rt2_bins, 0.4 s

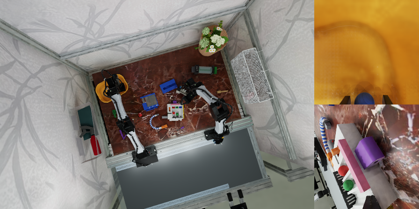R 304 -94 39, -36 69 -63, 29 -56 -78, 0. L 576 344 23, 30 -15 -94, -3 -99 14, 35. Camera 285 116 1378, 5 -1 -100, -27 -96 0

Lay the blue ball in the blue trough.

0 128 128 128 128 128 128 255 128 128 128 128 128 128 156
